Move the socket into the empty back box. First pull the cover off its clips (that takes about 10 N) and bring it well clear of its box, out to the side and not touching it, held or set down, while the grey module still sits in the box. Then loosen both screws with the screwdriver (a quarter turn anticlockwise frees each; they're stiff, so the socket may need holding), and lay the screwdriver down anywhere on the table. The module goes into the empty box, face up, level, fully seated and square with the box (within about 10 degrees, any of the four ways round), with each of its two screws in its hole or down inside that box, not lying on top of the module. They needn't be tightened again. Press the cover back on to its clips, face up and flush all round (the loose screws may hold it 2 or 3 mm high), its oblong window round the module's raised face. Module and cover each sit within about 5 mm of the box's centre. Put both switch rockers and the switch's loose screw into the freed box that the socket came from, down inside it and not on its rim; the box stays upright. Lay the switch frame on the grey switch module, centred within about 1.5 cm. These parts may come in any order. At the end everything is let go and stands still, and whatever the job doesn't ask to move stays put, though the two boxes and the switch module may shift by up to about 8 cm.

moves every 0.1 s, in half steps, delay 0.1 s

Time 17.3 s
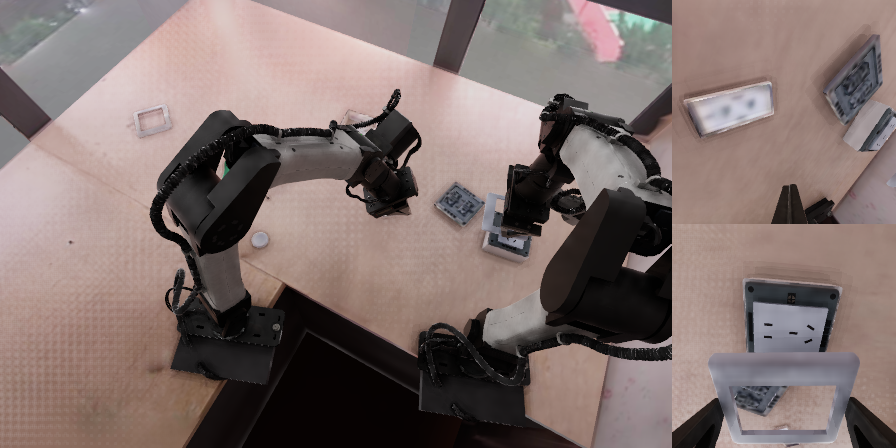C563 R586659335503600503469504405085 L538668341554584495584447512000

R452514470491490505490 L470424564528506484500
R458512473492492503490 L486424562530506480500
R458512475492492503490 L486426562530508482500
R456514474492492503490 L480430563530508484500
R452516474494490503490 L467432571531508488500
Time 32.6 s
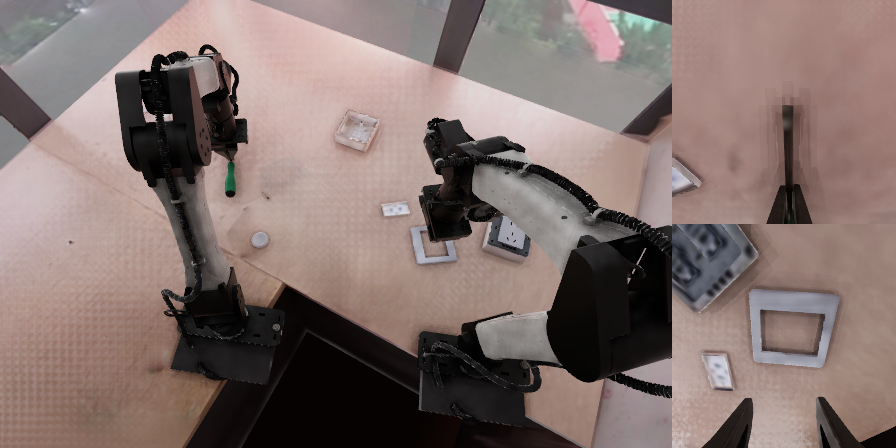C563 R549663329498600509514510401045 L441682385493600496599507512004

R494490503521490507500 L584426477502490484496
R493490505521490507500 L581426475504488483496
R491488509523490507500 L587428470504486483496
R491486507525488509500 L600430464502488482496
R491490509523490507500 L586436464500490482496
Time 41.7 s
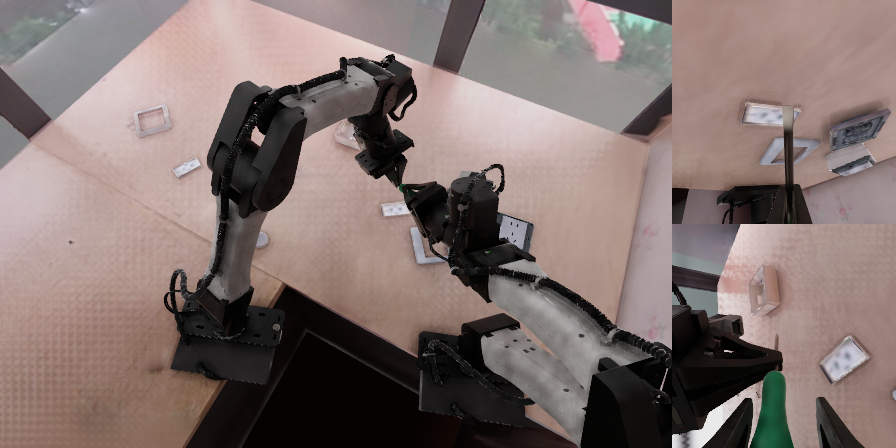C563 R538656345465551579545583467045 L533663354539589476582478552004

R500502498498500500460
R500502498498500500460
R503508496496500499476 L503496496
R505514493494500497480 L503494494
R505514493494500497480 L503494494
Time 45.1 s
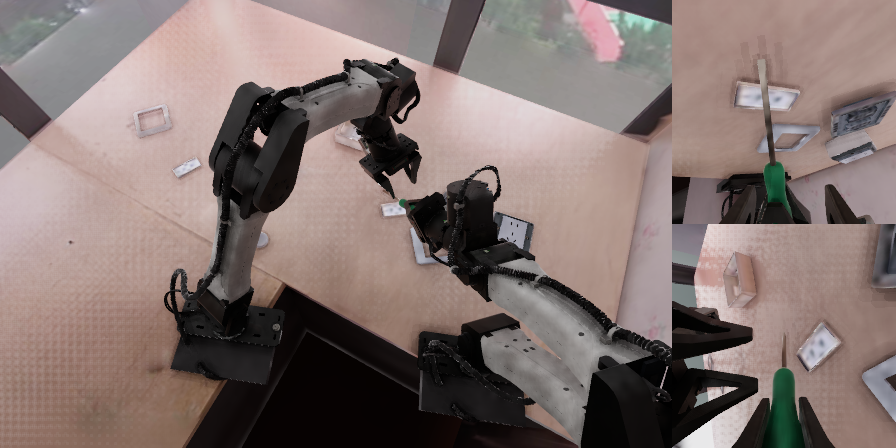C563 R538661341466559573548578459021 L535662351542586471582477552048

R499472520519500508490 L479488527511498509500
R504486512517500506490 L475462527509500505500
R507466505502500498490 L473444528506500503500
R505434505487496490490 L473434524507502505500
R517404506476494483490 L463448513508504513500
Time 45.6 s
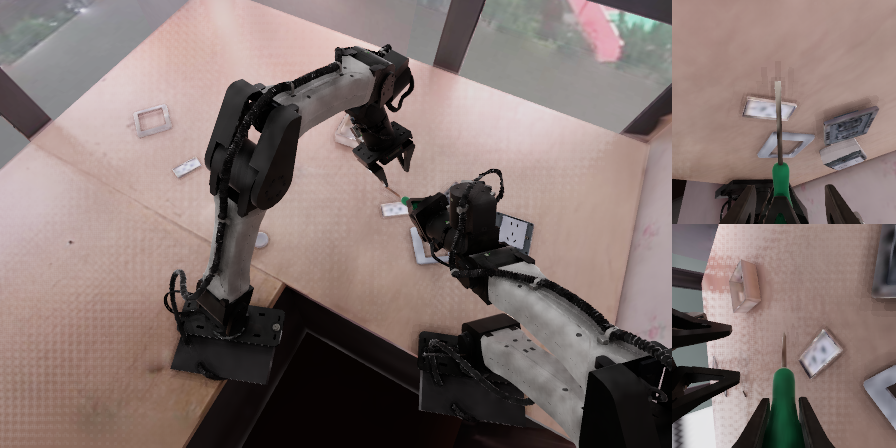C563 R540659342467559574548578459021 L532656358541589478581477554048

R531396502469494480490 L454462506509504521500
R532442484465494482490 L456478502505504522500
R543486462453490478490 L448484507507504525500
R554504452443488477490 L443486514512502527500
R545498462453488482490 L451490511509502523500
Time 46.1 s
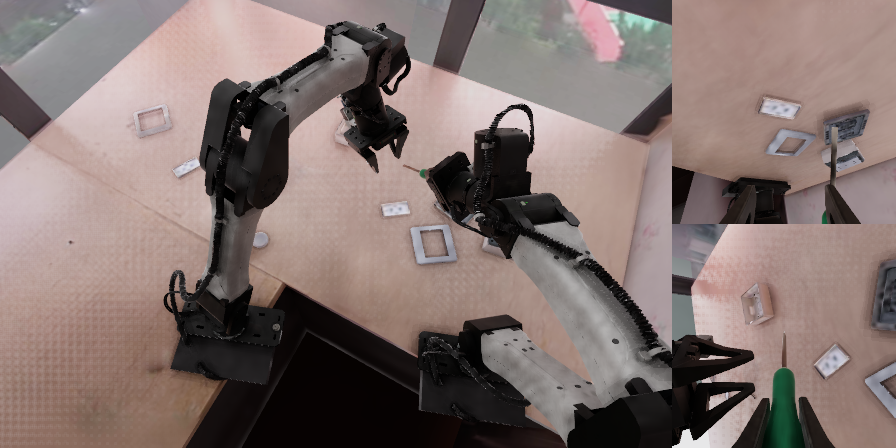C563 R549642345477572565556565448021 L525651360531593482582483554048

R550490463457484483490 L447490513511502523500
R555498458453482484490 L446488515513502524500
R550500463458486487490 L453490512511504521500
R552498463458482487490 L450490515513502522500
R555496458456480486490 L446492515514502526500
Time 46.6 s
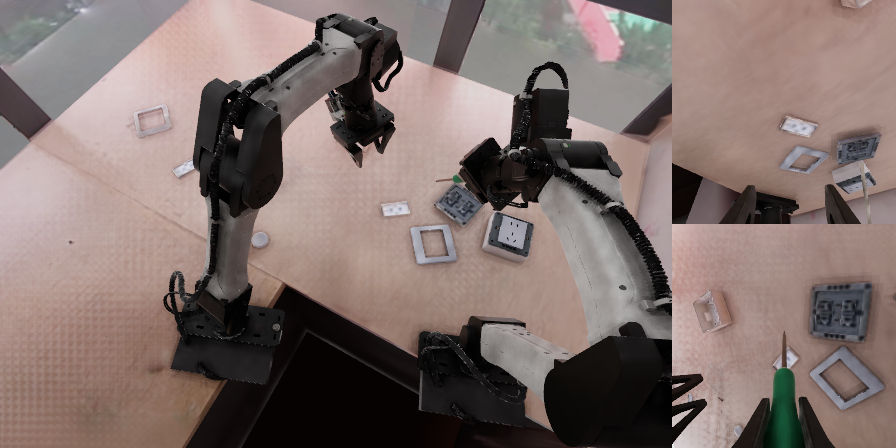C563 R561640343485586548564546439021 L517650362520597488582489556048

R550496465462484489490 L451494515511502523500
R556494462460482487490 L446496515511500525500
R561496456453480484490 L440500516512498527500
R556494462460484485490 L447502511509500525500
R558498462458482485490 L446510507507500523500
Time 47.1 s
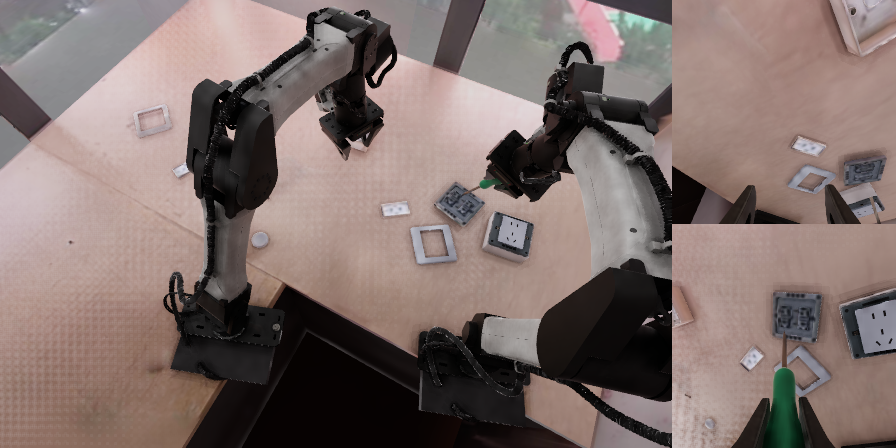C563 R575638343491595530572527436021 L509649366510599498582493557048

R554500454456482486490 L450520505503500520500
R557498458456484488490 L450524505500500518500
R537498461464488491490 L465520507502502514500
R529502460469488494490 L479514507503504510500
R523502461473490497490 L491508505503506506500
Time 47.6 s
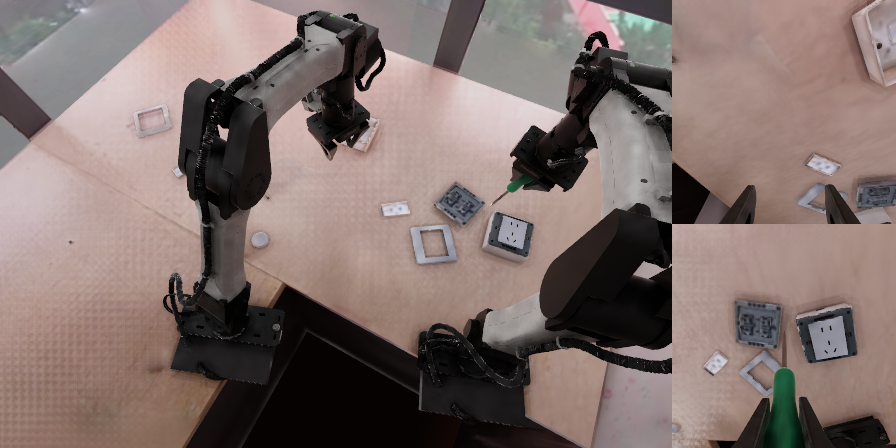C563 R584639340498599515578511439021 L502651366502600498580499560048

R528504466475492497490 L493506505503506506500
R524504471476492499490 L495506505503506506500
R519502473478492499490 L493508505503506506500
R517500474478494499490 L495508505503506504500
R515500474480494501490 L496508503
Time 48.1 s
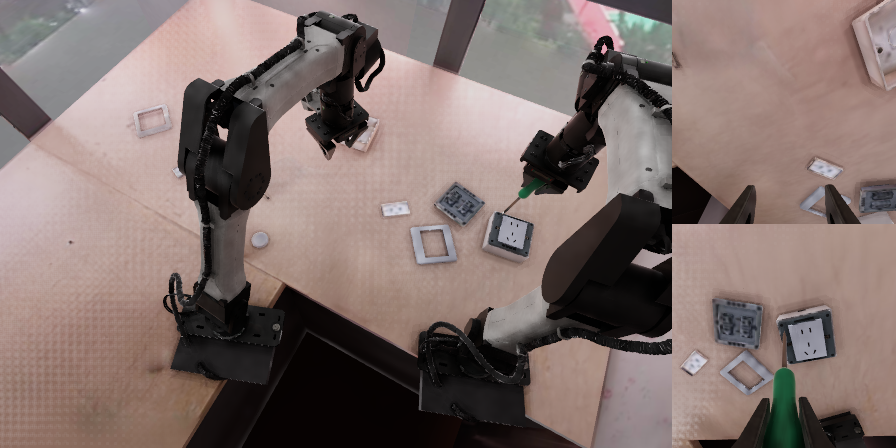C563 R590640339500600509581505441021 L501651367501600499581500558049

R512498472480496501490 L498504500
R507502475482498502490
R501504476482498502490
R499502476484500504490
R497502476484500504490
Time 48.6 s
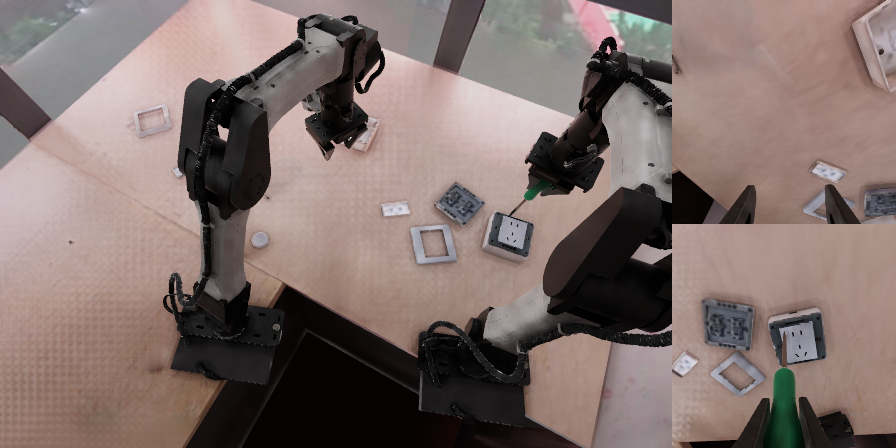C563 R592641338502600507582503443021 L501652367500600499582500557049

R497502476484500504490
R497502478484500504490
R497502478484500504490
R497500478486500504490
R496496482490500503490
R496496486492500503490
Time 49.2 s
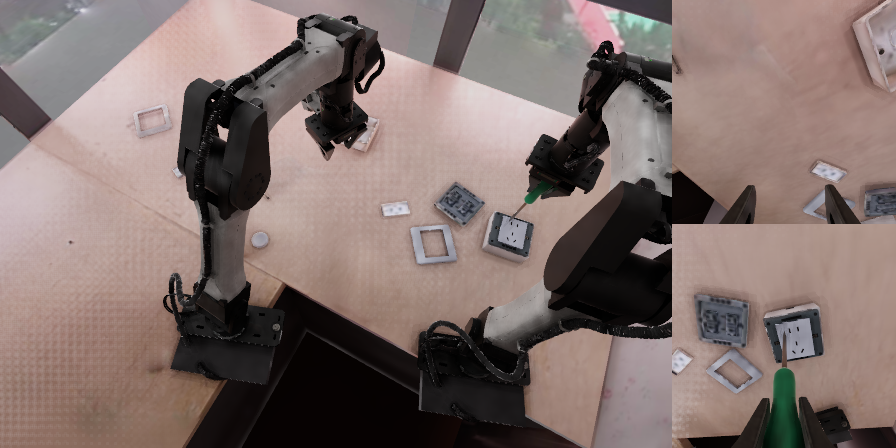C563 R592641337500600502582501443021 L501652367500600499582500557049

R497498490
R497500494
hold
hold
hold
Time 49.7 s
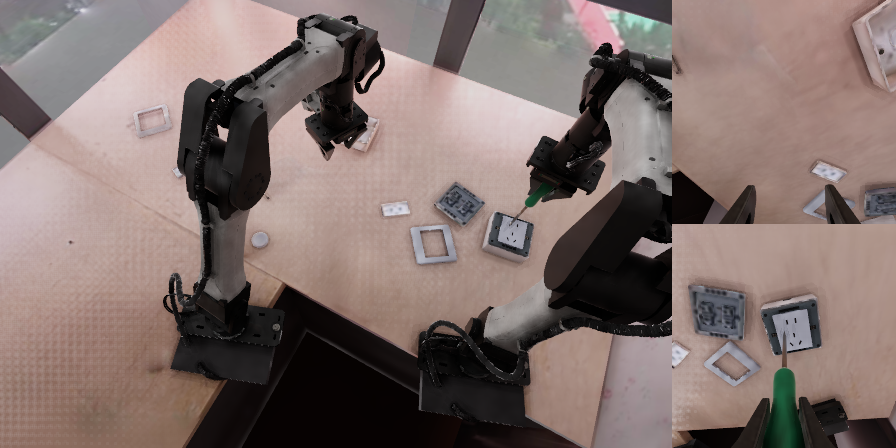C563 R591641335499600499582500443021 L501652367500600499582500557049

hold
R493502505502496500490
R485502506500494500490
R481502507500492500490
R477504507500490500490
R475504507500490500490
R480504505500492500490
R487508506498494500490
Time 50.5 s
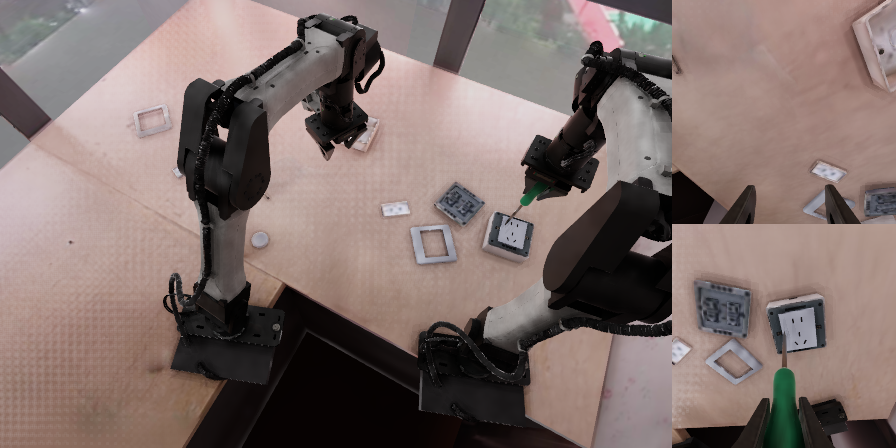C563 R589641336499600499584500446021 L501652367500600499582500557049

R489512506
R491512505
R491510505
R492508503
R492506503
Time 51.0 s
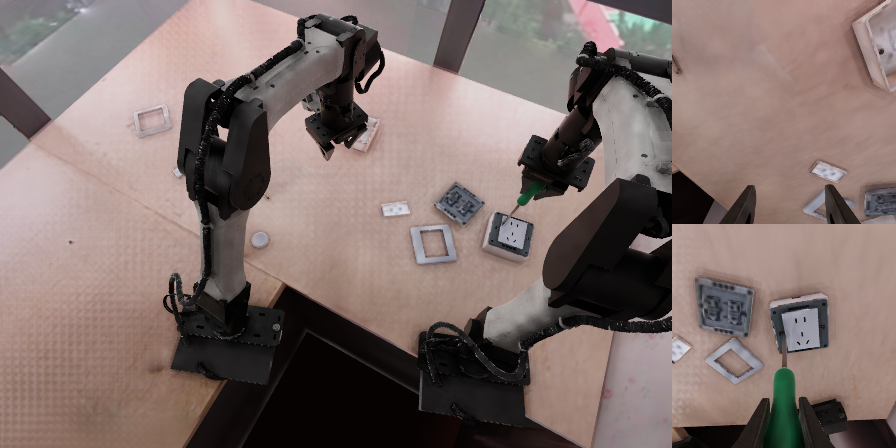C563 R588641337499600498585500447021 L501652367500600499582500557049

R492508503
R492508503
R494506503
R496506503
R498506502
R500506502
R500504502
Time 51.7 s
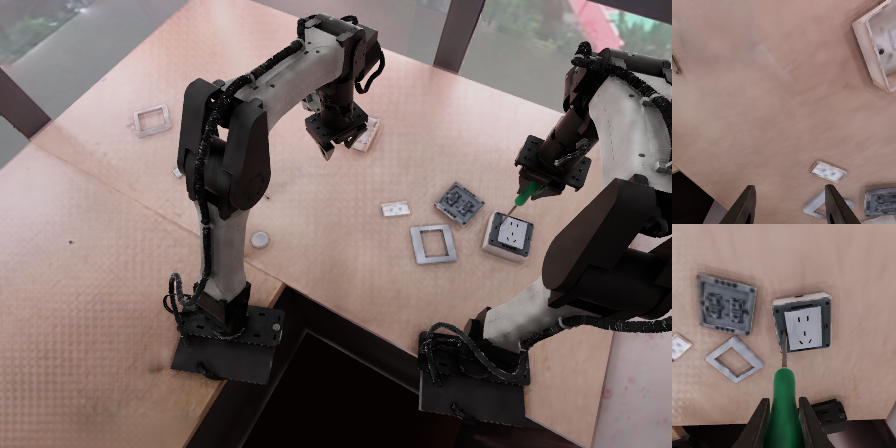C563 R587642337499600498585500448021 L501652367500600499582500557049

R503502504
R503502504
hold
hold
hold
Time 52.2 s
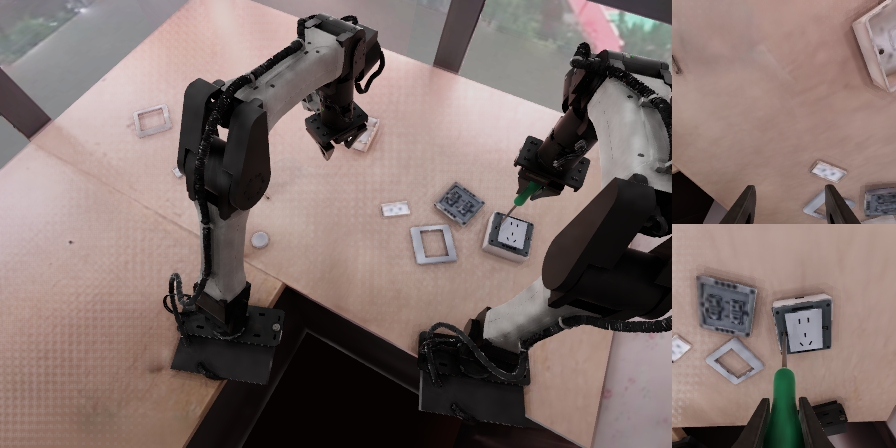C563 R587642337499600498585500448021 L501652367500600499582500557049

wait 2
R497500494
R495500491498500500490
R495498493
R497494494
R497492496
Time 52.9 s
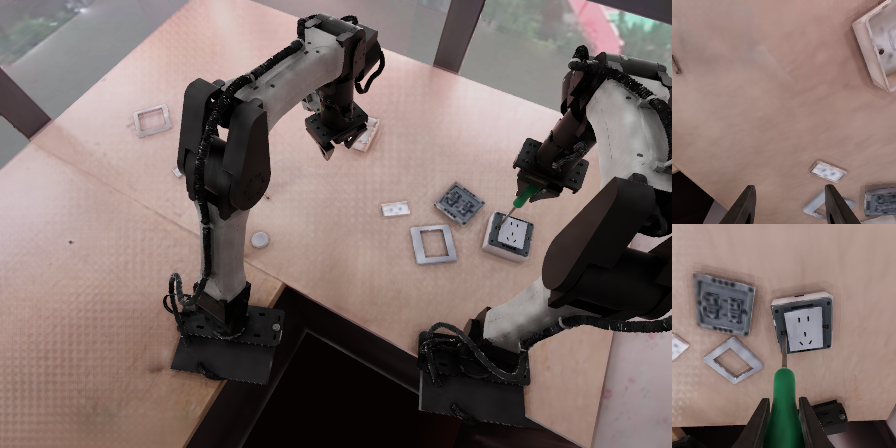C563 R587643337499600498585499448021 L501652367500600499582500557049

R497492496
R497494496
R497494496
R497494496
R497494496
R497494496
R497494496
R497494496
R497494496
R499494496
R499496496
R499498496
R499498496
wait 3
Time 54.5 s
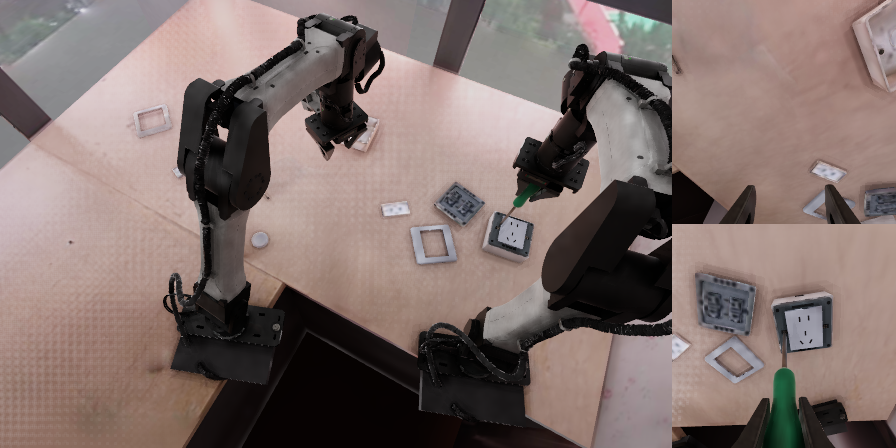C563 R587643336499600498585499448021 L501652367500600499582500557049

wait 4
R501498504
R501498506
R501498506
R501498506
R501498506
R501498506
R501498506
R501498506
R501500504
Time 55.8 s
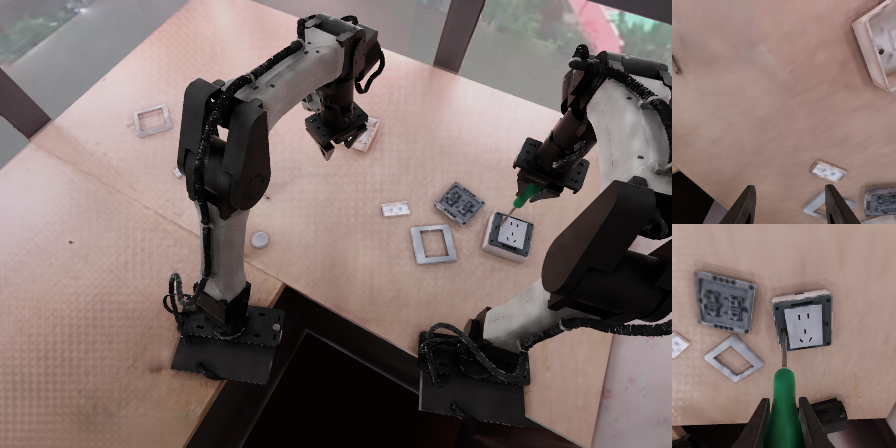C563 R587642336499600498585499448021 L501652367500600499582500557049

hold
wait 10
R500508502498498502490
R501514504494498503490
R501518504494498503490
R501516504494498503490
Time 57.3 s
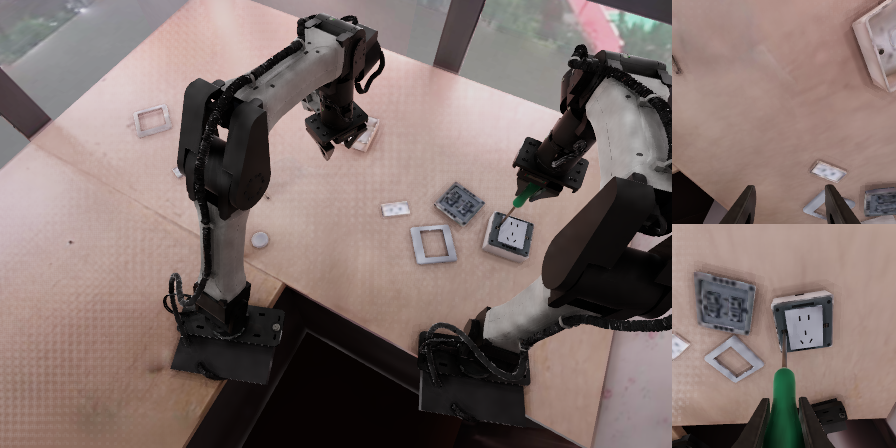C563 R587644337499600495585499448021 L501652367500600499582500557049

R500508502
R500508502
R500506502
R500506502
R500506502
R500508502
R500506502
R500506502
R500506500
R500506500
R500506500
R500506500
R500506500
R500508500
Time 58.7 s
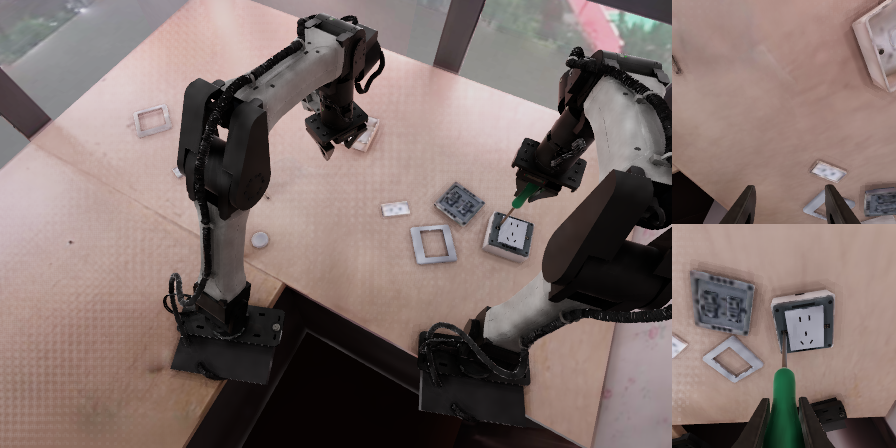C563 R587644337498600495586499448021 L501652367500600499582500557049

R500508500
R500508500499454504490
R500508500499410508490
R500508500501372510490
R500508500502354512490
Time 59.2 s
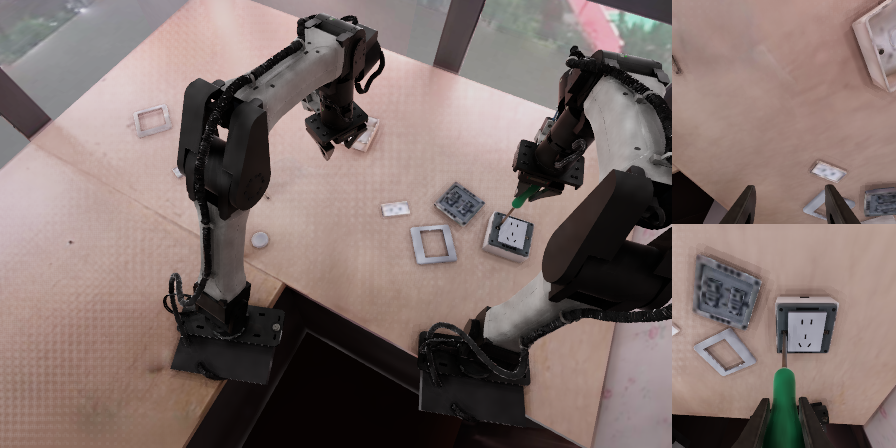C563 R587644337498600494597501477021 L501652367500600499582500557049

R498508500502342512490
R498508500502338512490
R498508500502336512490
R500508500502334512490
R502508500502334512490
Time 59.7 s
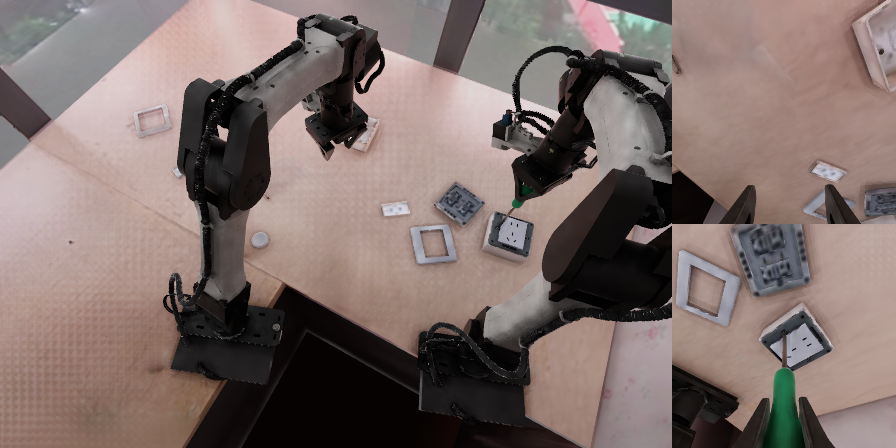C563 R587644336497600493575507566021 L501652367500600499582500557049

R502508500501334510490
R502508500501418504490
R502508500498502500490
R502510500497568494490
R502510500497606492490
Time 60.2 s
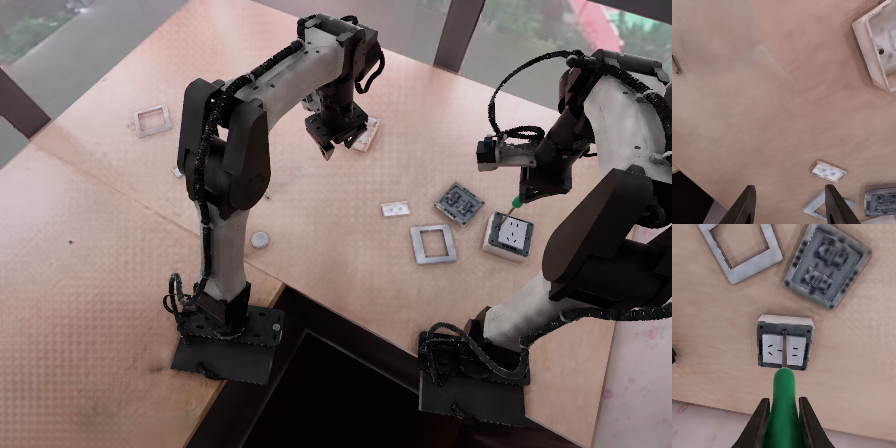C563 R587644336497600493539508592021 L501652367500600499582500557049

R502508498497540496490
R502508498500466502490
R502506498500450502490
R502504498500460502490
R499492496506480497490
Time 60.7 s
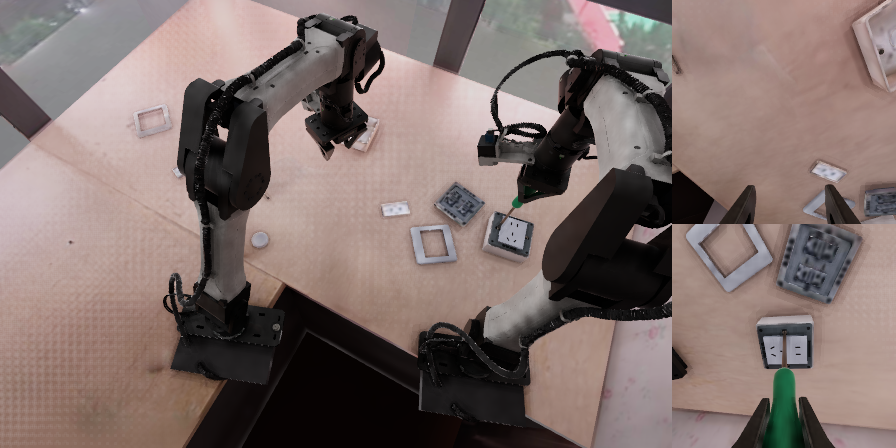C563 R587644336497600493541508591021 L501652367500600499582500557049

R499480496510490497490
R499478496511494494490
R499476494513498494490
R499476496511498494490
R499476496512500496490
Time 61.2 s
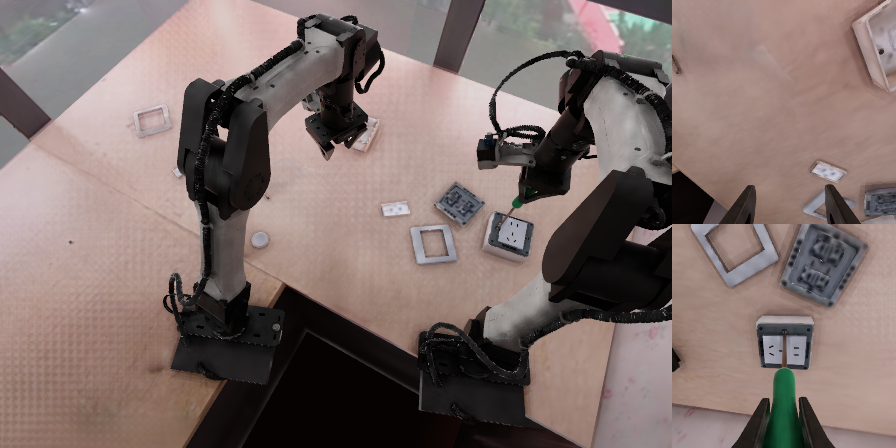C563 R587644336497600493537507593021 L501652367500600499582500557049

R500476498510500497490
R500476498510500497490
R499476496509500495490
R499476496509500495490
R502476498510500497490
R500480498508500497490
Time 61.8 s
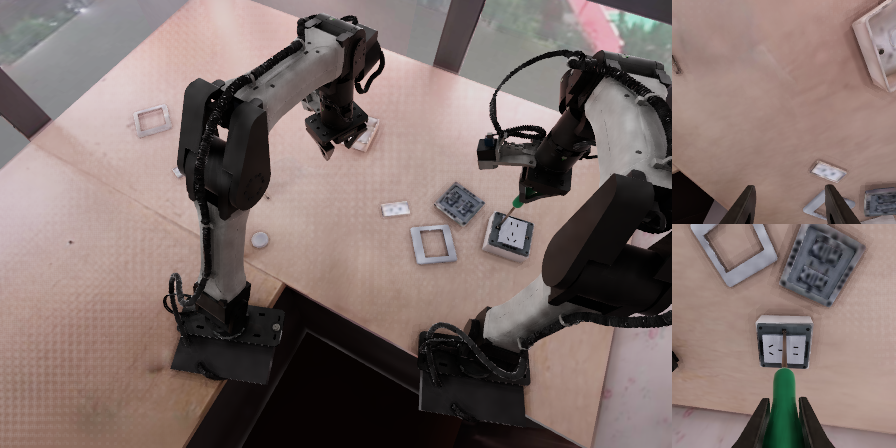C563 R587642336498600496537504593021 L501652367500600499582500557049

R500490498
hold
hold
hold
R500494500500504500490 L473504512502500502540
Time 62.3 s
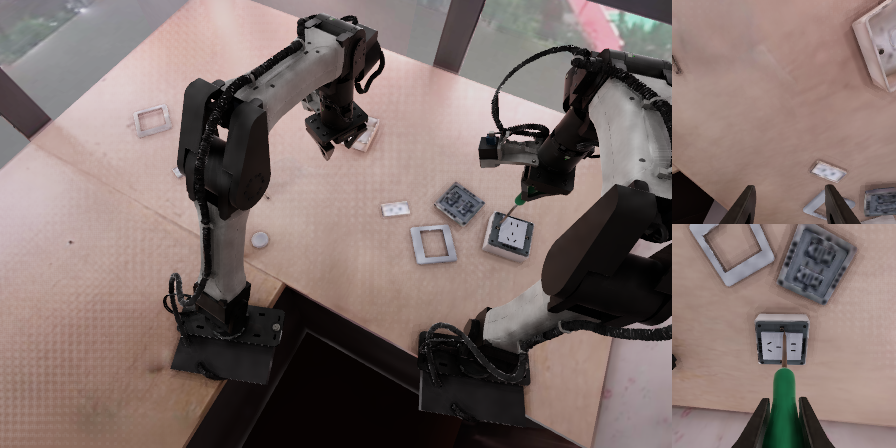C563 R587641336499600498537502593021 L501652367500600499582500557049

R500488500500508500490 L445508525504502501540
R502484500500510500490 L424510534508504503525
R504482497500518500490 L415506544512506502506
R506482497500524500490 L418504547517510504500
R505482493500528500490 L418504551517512504500
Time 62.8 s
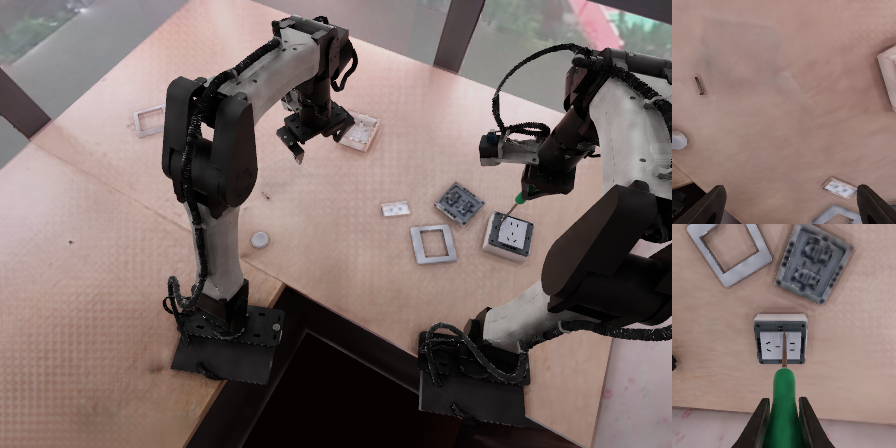C563 R587640336499600499540501592021 L488654371499600500581501559092

R505484491498524500490 L439504542515512504500
R507484491498526500490 L437504543515512506500
R511484489498530500490 L433504543515512506500
R513484488498534500490 L420504547515512506500
R509484489498530502490 L431500541515508506500
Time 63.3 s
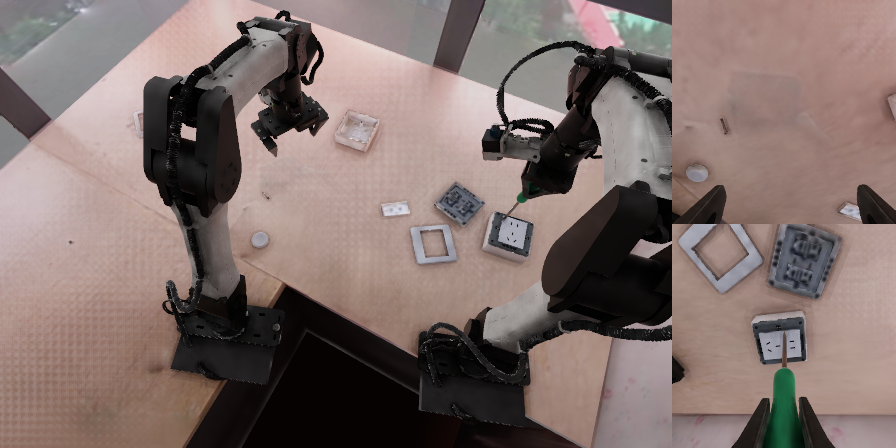C563 R588640336499600500551501586021 L475657377499600504583499556092

R509484489498528502490 L429502542515510506500
R508484487498530502490 L431502543515512508500
R510484487496532501490 L422504549517512508500
R507486489496526501490 L431502541515510508500
R507486489498526500490 L429506542513510508500
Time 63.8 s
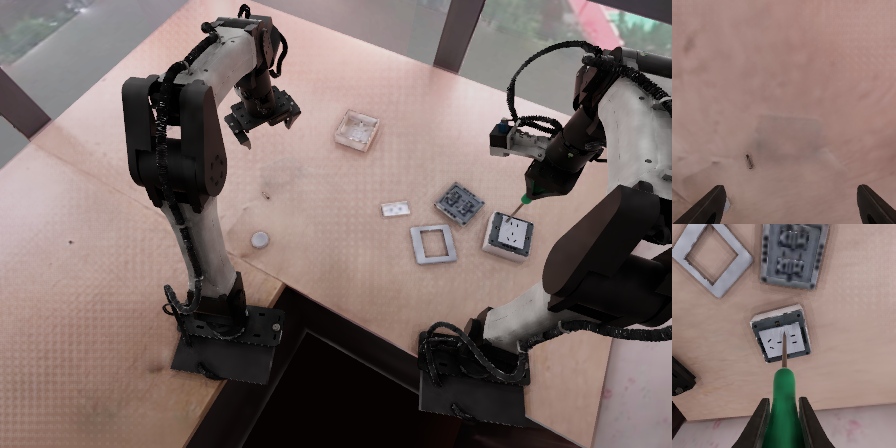C563 R589639336499600500562501578021 L460658383497600509583497555092

R509488489498528500490 L429506544513510508500
R510488487498532500490 L420510549513510508500
R508488487498528502490 L433512543511508507500
R508488487498530502490 L431516545511510509500
R508488487498532502490 L430520552511512509500
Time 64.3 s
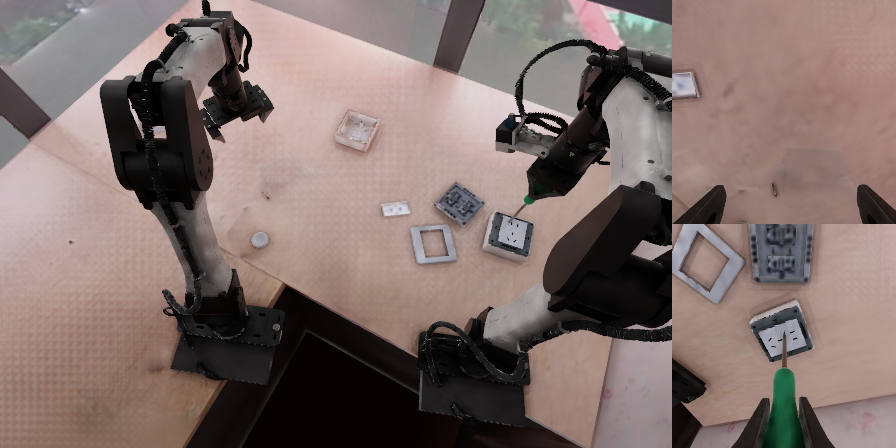C563 R590639335499600500571501570021 L447657388495599515584496554092

R508488487498534500490 L419524557511512509500
R506488487498530500490 L428524552509510507500
R508488487498532500490 L427520558511510509500
R510488487498536502490 L428514564513512508500
R510488487498540502490 L418514569515512508500
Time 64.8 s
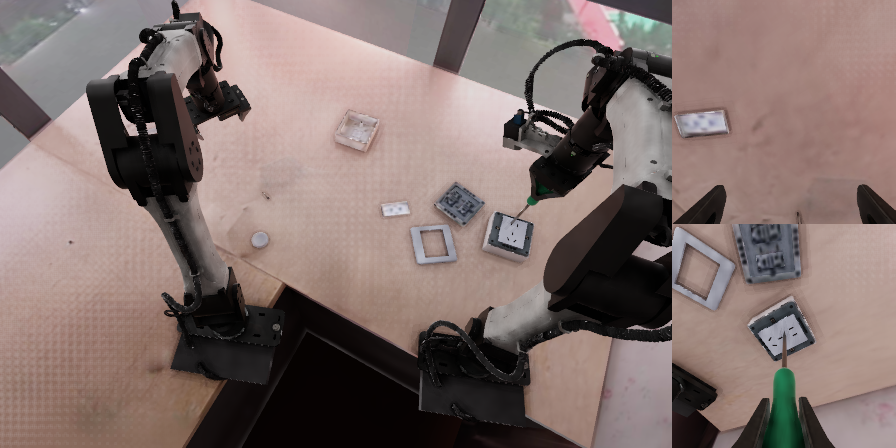C563 R592639335499600500581500558021 L434660392493598518586497551092

R508488487498534502490 L433514559513510506500
R506488487498536500490 L431516556511510507500
R508488487498540500490 L431516560511512507500
R510488487498542500490 L426518564513512506500
R512490486498548502490 L416522564513512506500
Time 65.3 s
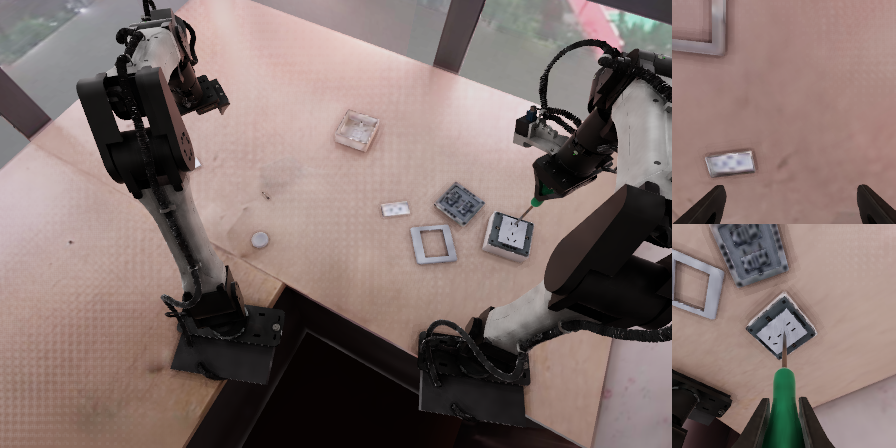C563 R593639334499600500591500542021 L420662399490597522588498548092

R512490486498552502490 L413522562513512504500
R510490487498546502490 L431518560513512504500
R510490487498548502490 L435518559513514504500
R510490487498554500490 L435518559513516504500
R512490486498560500490 L432520562515516504500
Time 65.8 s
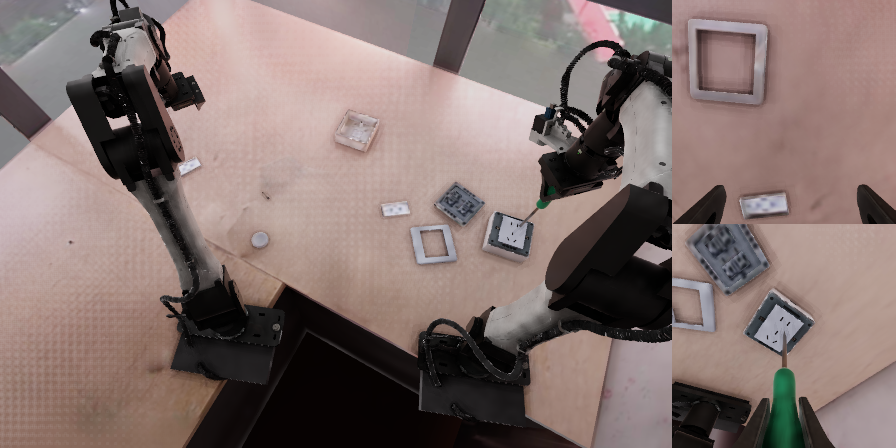C563 R596639333500600501598500518021 L406663405487596526589500545092

R512492486498562502490 L427522556513514504500
R512492486498564502490 L432524551513514504500
R512494486498566502490 L436522553511516505500
R511494489498566502490 L446524550510516503500
R511496489498566502490 L450526547508516503500
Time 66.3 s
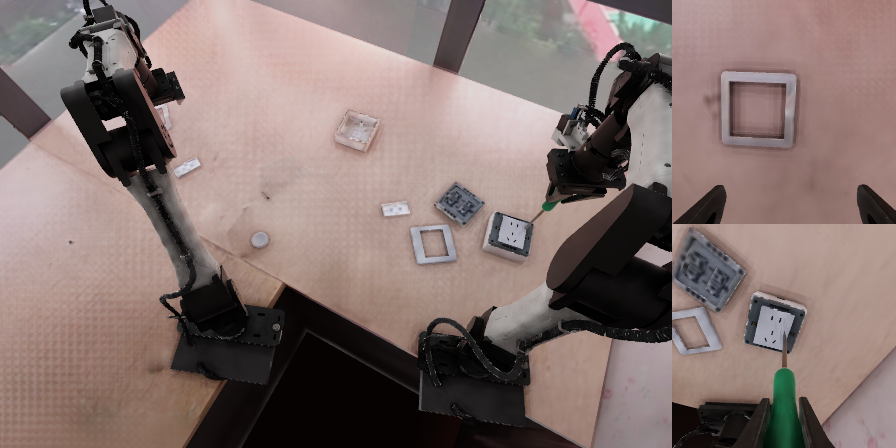C563 R598639332500600501599500484021 L392665412485594531591501541092

R511496489498566502490 L456530536506514501500
R509498491498564502490 L462532531504514501500
R507498491498550502490 L475530524502512500500
R505502491498538502490 L481530521502510498500
R505506491498530502490 L485532520502510498500
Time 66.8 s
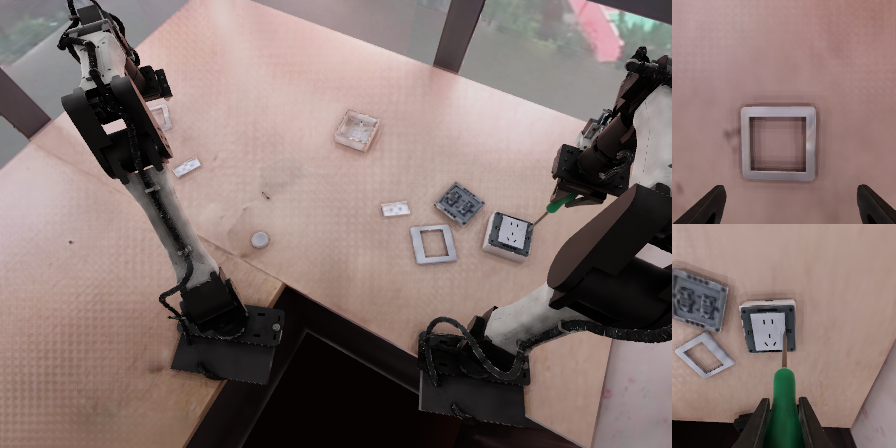C563 R600639331500600501590500456021 L385666416484593534593503537092

R505508493498526502490 L483532520504510497500
R505510493498524502490 L480534519502508498500
R505514493498520502490 L482536518502506498500
R505516495500516502490 L482536518502506498500
R506518497500512500490 L488538516501506496500
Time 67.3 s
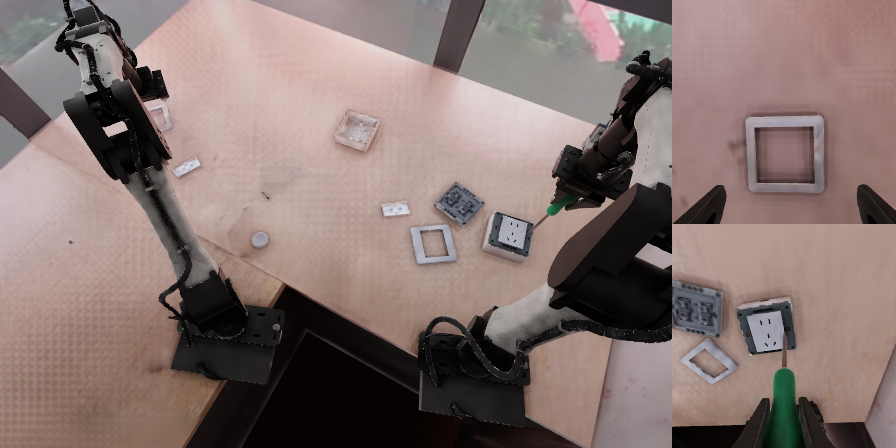C563 R600641330500600499585500448021 L383668417484592535594503535092

R506512501502510500490 L490534515501506496500
R507506505504508499490 L494530513501504496500
R507502505504508499490 L496526513504504497500
R506502503504508499490 L496526513504504497500
R506502503502508500490 L496526513504504497500
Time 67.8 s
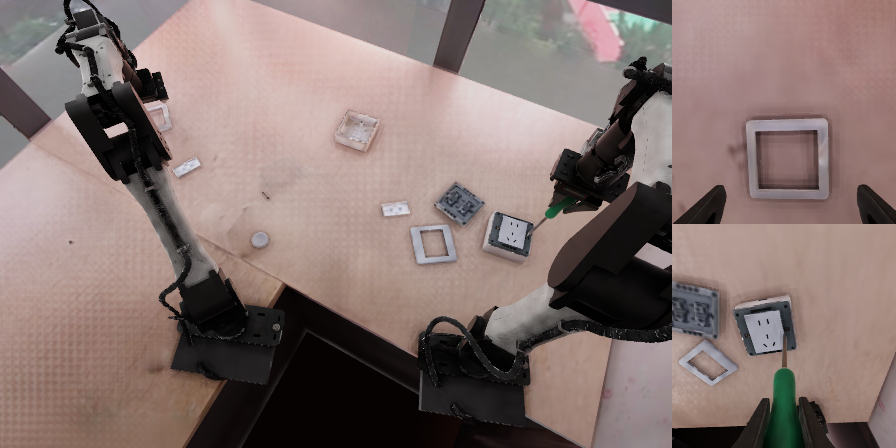C563 R600642330499600499585500447021 L382669418484593534594503535092

R506502503502508500490 L496526513504504497500
R504502501502506500490 L495524511
L495522509
L497516506
L501508504
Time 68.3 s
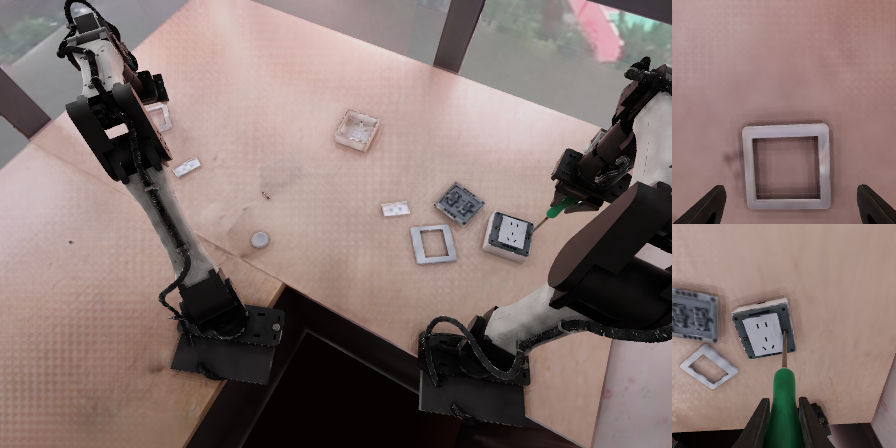C563 R601642330500600500583500444021 L381672419486592536594501533092

hold
hold
hold
hold
hold
